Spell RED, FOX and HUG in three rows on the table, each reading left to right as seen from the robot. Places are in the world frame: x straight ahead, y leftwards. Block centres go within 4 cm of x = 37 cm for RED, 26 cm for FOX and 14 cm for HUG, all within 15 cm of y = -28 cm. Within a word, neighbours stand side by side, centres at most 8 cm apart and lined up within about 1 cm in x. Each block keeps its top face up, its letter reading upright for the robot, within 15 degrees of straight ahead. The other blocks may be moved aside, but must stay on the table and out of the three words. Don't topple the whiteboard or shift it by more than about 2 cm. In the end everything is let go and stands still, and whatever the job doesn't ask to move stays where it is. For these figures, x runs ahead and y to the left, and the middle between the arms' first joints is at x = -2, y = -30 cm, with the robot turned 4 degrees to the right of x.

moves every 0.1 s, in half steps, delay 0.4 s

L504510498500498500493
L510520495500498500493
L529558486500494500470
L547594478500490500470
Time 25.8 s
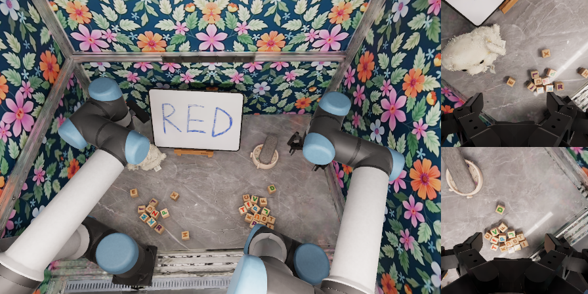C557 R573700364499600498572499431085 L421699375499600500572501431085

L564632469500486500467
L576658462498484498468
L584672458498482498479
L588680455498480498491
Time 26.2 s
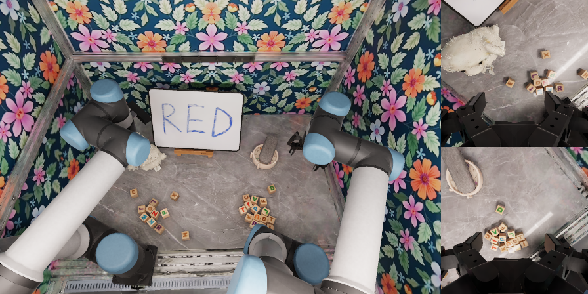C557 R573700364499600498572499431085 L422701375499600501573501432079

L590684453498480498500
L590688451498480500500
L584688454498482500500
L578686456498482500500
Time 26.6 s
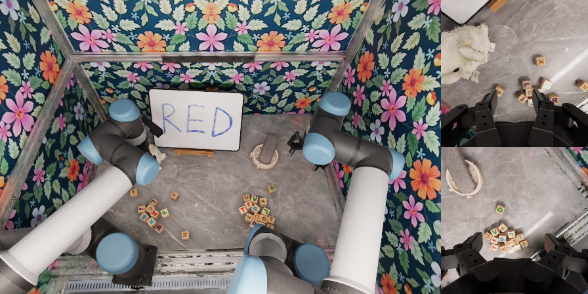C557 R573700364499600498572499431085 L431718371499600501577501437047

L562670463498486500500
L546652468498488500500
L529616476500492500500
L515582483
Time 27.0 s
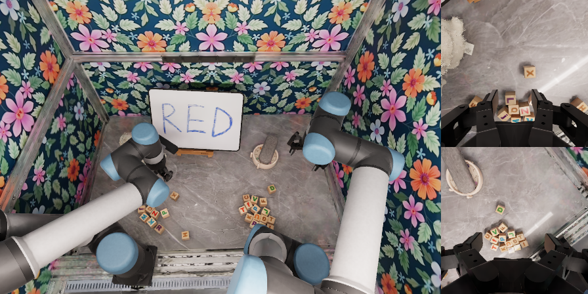C557 R573700364499600498572499431085 L442740367500600500582500443046

L505552488
L502530492
L498518494
L498510494
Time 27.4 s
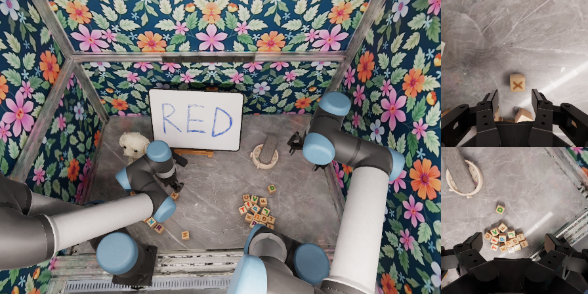C557 R573700364499600498572499431085 L450759363501600500585500448046

L496508494
L496506496
L496504496
L498504498
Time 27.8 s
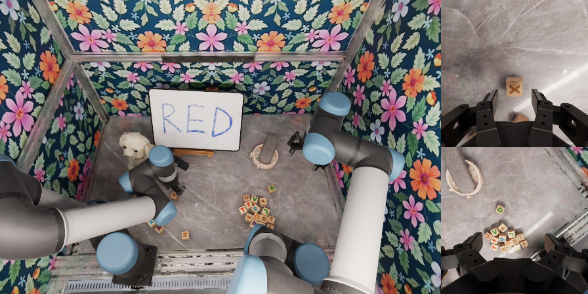C557 R573700364499600498572499431085 L450762363501600501586500448046

L498502498
hold
hold
hold
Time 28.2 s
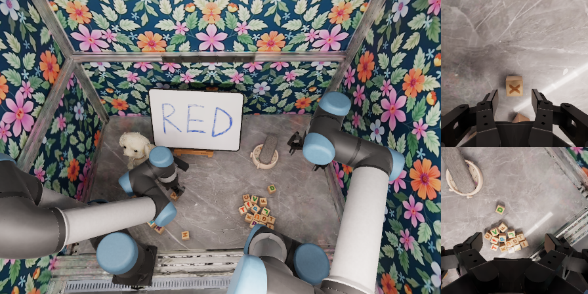C557 R573700364499600498572499431085 L450763362500600500586500448046

hold
R498512502500502500492 L500506500
R494524502500506500492 L500514500
R484570509500516500467 L500538500500502500500
R473614513500524498467 L500560500
R463654518502534498465 L500570500
R455682522502540498469 L500574500
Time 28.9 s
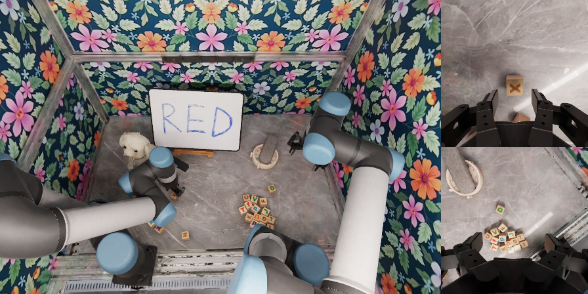C557 R573701365499600498572499430085 L450763362500600500586500448046

R451698523502544498477 L500558500
R449708523502546498493 L500544500
R451710521502544498500 L500528500
R451712519502542500500 L500518500
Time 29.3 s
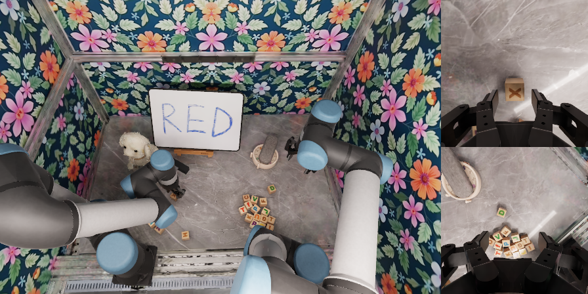C557 R570714367499600499564499423053 L450770362500600500585500448046

R459696514500534500500 L500508500500502500460
R466680510500528500500 L500504500500502500460
R476636503500520500500 L500494500500502500460
R484598499500512500500 L500488500
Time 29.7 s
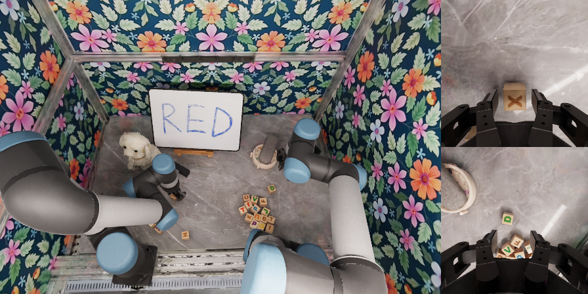C557 R565736370500600500550500414046 L450775362500600500585500448046

R490562497500506500500 L500460500500500500466
R494536496 L500434500500500500472
R496520496 L502422500500500500472
R496510496 L502418502500500500472
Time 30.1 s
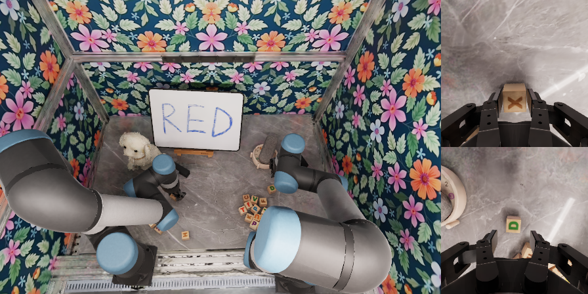C557 R561758372500600500538500408045 L450776362500600500585500447028

R498506496 L502436502
R498504496 L502456502
L502474502
L502486502
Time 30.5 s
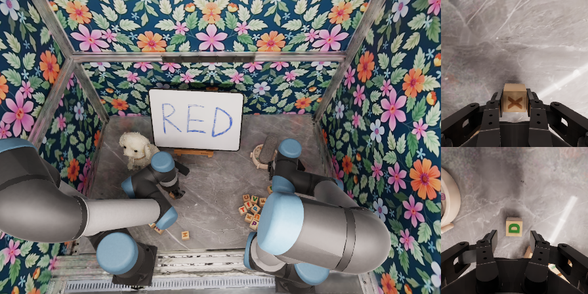C557 R560762372500600501537500407045 L449770362500600500585500447028

L502492502
L502494502
hold
hold
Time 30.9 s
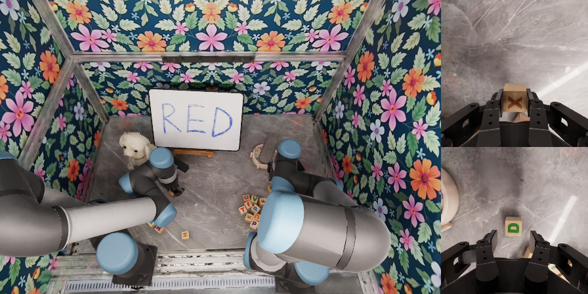C557 R560763371500600500537500407045 L449764362500600500585500447028

hold
hold
hold
R500506502 L510498499500506500490
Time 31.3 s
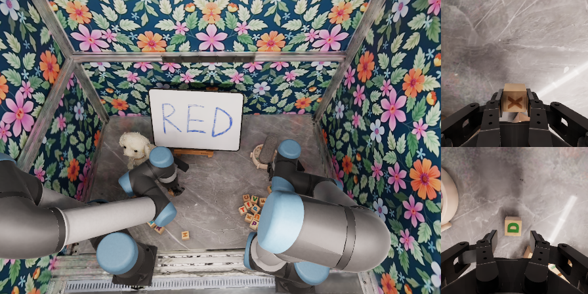C557 R560763371500600500537500407045 L450763362500600500585500447028

R500516504 L522494499500512500490
R502540504 L568484494500538500490
R502562504 L608476488500560500490
R502572502 L651476484500584500490
R500574500 L679478481500600500490
R500560500 L697486480500608500490
R500546498 L707492477500614502490
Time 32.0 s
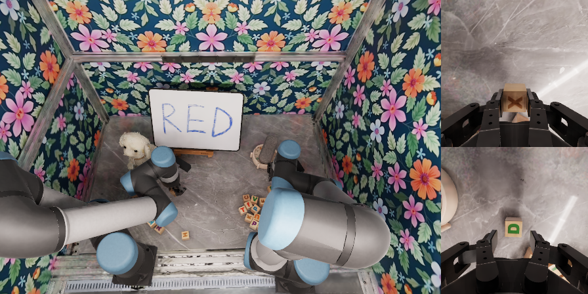C557 R560766372500600500537500407045 L454762362500600500580500440028

R500530498 L701512478500610502490
R500520498 L693530478500606502490
R500512498500502500460 L649558482500582500490
R500506500500502500460 L609582486500560500490
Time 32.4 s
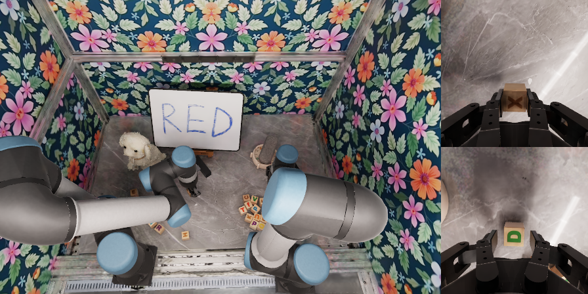C557 R560773372500600500537500407045 L473759360500600500554500416028

R500496500500502500460 L568590490500536500490
R500490500 L538588494500520500490
R500462500500500500463 L518568497500510500490
R500436500500500500472 L508550498
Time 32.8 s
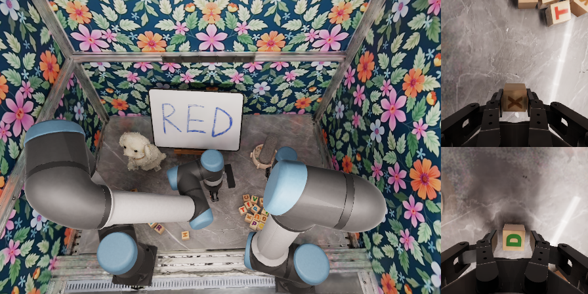C557 R560775372500600500537500407045 L495762358500600500515500401028

R502422500500500500472 L500532498
R502418502500500500472 L498520498
R502436502 L498514498498502500518
R502456502 L496510498498502500518
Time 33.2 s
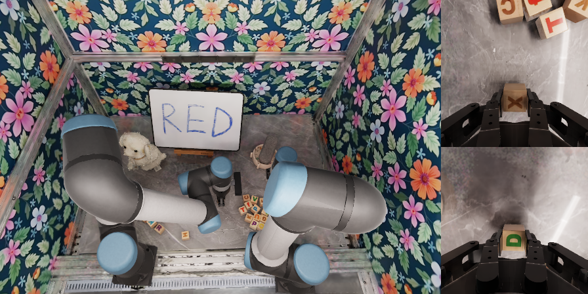C557 R560773371500600500537500407028 L502773358500600500503500400028

R502474502 L496508496498502502518
R502486502 L496506498500500502518
R502492502 L496506498500500502515
R502496504 L496504498
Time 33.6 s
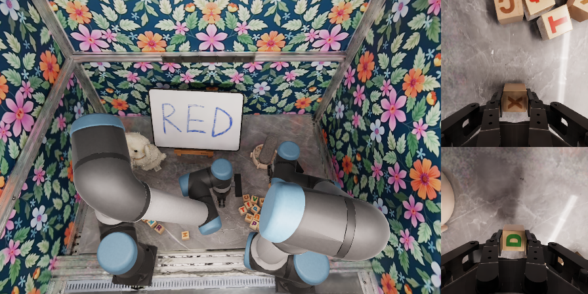C557 R560765371500600500537500407028 L502775358500600500503500400028

hold
hold
hold
hold
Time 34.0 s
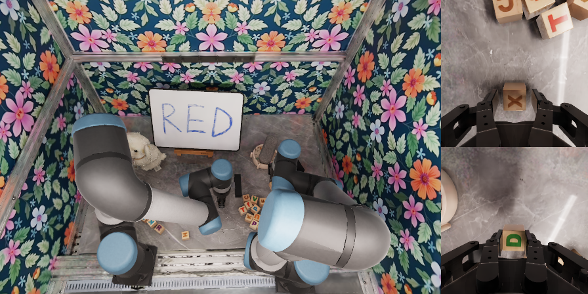C557 R560763371500600500537500407028 L502775357500600500502500400046

hold
R490498501 L502484500
R480494503500502500490 L502470500
R438484511500510500490 L500432500
R399476519500516500490 L500398498
R357476529500524500490 L481396479500498500500
R328478535498528500490 L462402458498496502500
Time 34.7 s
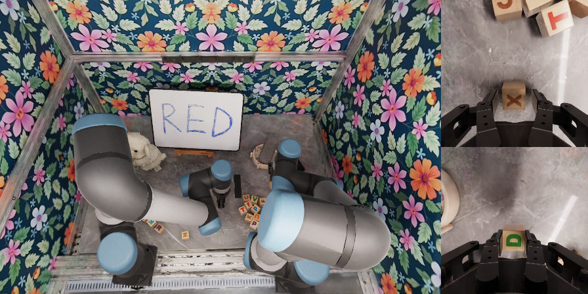C557 R560763372500600500537500407028 L501775357499600500503500400046

R310484538498532500490 L430430422498492506500
R300490538498534500490 L402454393499488510500
R294496539498534500490 L379476372499486512500
R292500537500534500490 L365488359499484514500
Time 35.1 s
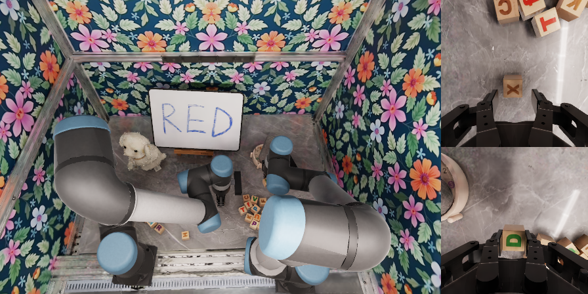C557 R548760375500600501530501404028 L500765356499600500503500400046

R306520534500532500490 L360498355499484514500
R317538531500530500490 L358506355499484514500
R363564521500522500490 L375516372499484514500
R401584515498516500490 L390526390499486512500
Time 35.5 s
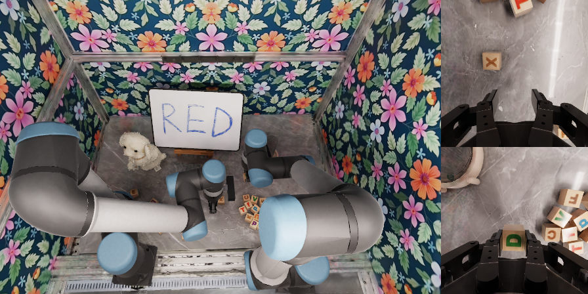C557 R524759381500600500516500401028 L488759343495600499508499400046

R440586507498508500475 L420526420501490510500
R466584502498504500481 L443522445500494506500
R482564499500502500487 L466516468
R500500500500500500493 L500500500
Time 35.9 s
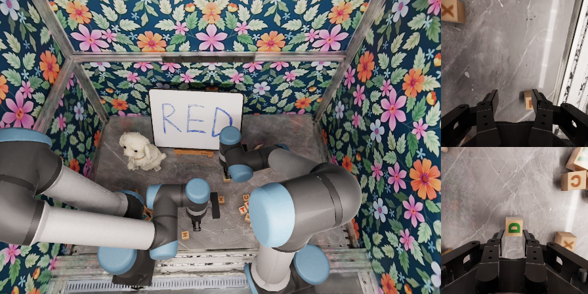C557 R506763384500600500505500400022 L474760327489599498514499401046

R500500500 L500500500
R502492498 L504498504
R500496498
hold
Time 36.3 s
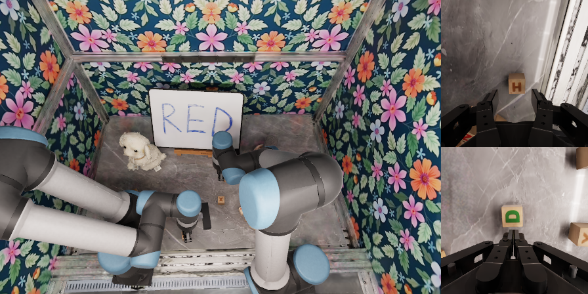C557 R501772385500600500502500400001 L466762320486599498517500401046

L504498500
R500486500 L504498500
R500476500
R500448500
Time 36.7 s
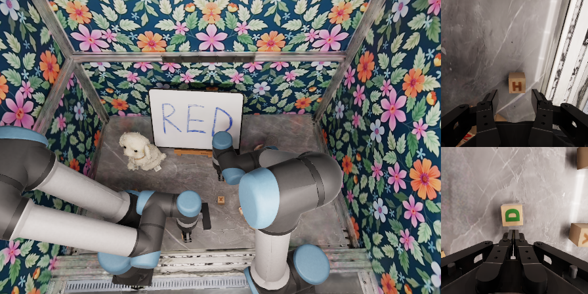C557 R501771385500600500502500400001 L466763320486599498517500401046

R502424500
R514426501500496500519
R528436503500492500519
R540466504500488500540
R548492506500484500540
R542506504500486500537
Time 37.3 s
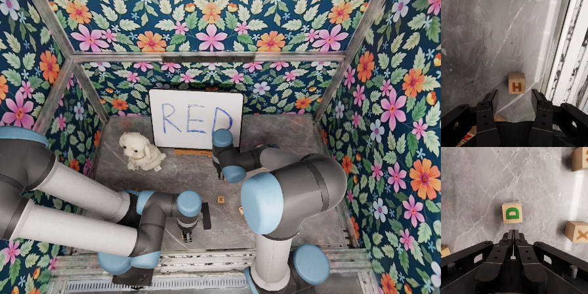C557 R502765385500600500503500400001 L466762320486599498517500401046

R534512502500490500526
R522510501500494500518
R514508499500496500505
R508506500
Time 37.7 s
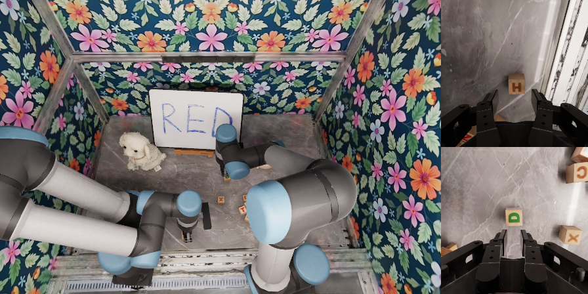C557 R506761386500600500508500400028 L466762320486599498517500401046

R504504500
R504502498
R502502498
R502502498
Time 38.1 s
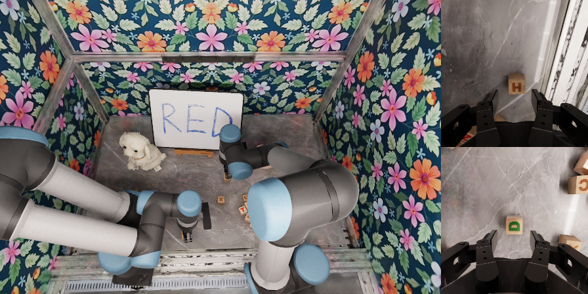C557 R508762386500600500511500401046 L467762320486599498517500401046

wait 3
R500510500
R500518500
R500542500
R500566500
R500576500
R500580500
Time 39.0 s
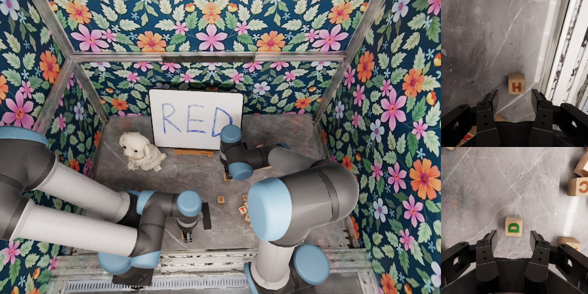C557 R509763386500600500511500401046 L466762320486599498517500401046

R500564500
R500548500
R500532498
R500522498
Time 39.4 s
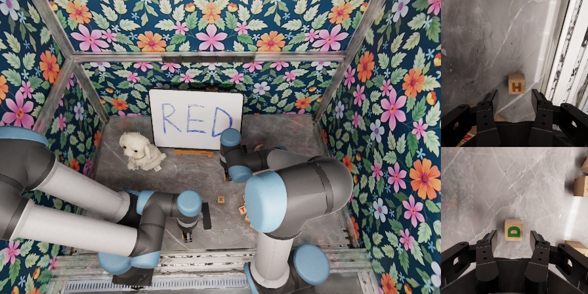C557 R509770386500600500511500401046 L466762320486599498517500401046

R500512498500500500460
R500506498500500500460
R500498500500500500460
R500490500
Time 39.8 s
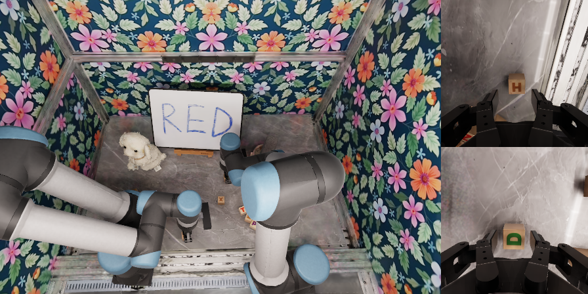C557 R509775386500600500511500401046 L466762320486599498517500401046

R500464500500500500463
R500436500500500500472
R500424502500500500472
R500418502500500500472
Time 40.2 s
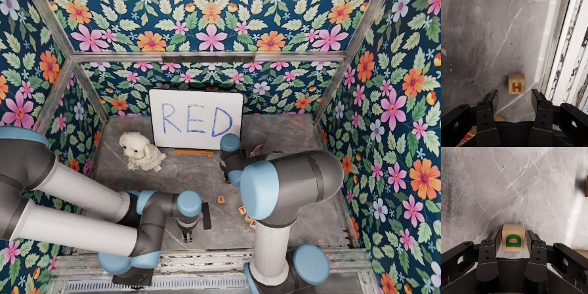C557 R509776386500600500511500401032 L466762320486599498517500401046

R500436502
R498456502
R498474502
R498484502
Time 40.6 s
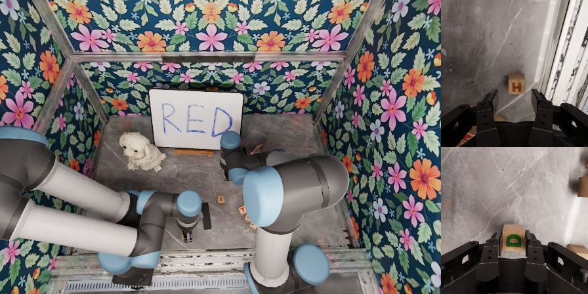C557 R509770386500600500511500401028 L466762320486599498517500401046

R498490504
R498494504
R498496504
hold
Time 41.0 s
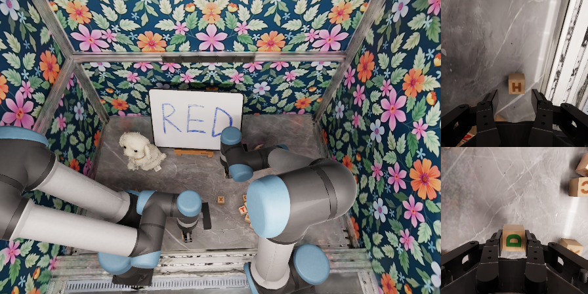C557 R509765386500600500511500401028 L466762320486599498517500401046

hold
hold
hold
hold
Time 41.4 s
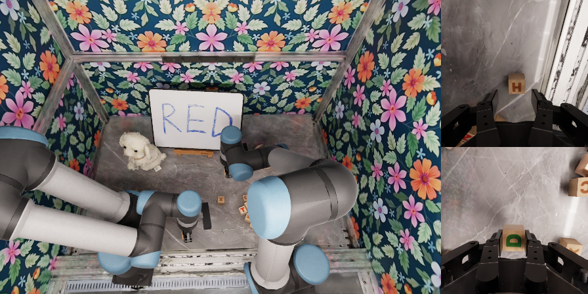C557 R509764386500600500511500401028 L466762320486599498517500401046

hold
R494500496500502500490 L498500498
R488500497500504500490 L496500496
R470510492500510500490 L494502494
R451520491500514500490 L492502492
R447542489500516500490 L494502492
R449560491500514500490 L496502494
R464566492500510500490 L496502496
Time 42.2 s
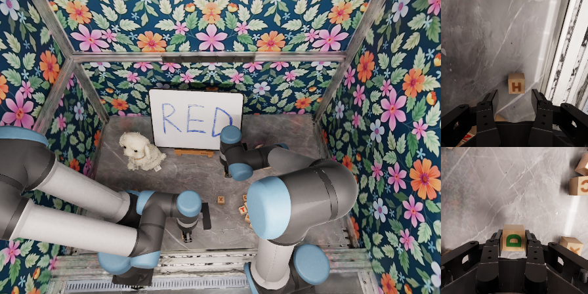C557 R508764386500600500510500400028 L466762320486599498517500401046

R476566495500506500490
R488554497
R494542496
R498528494
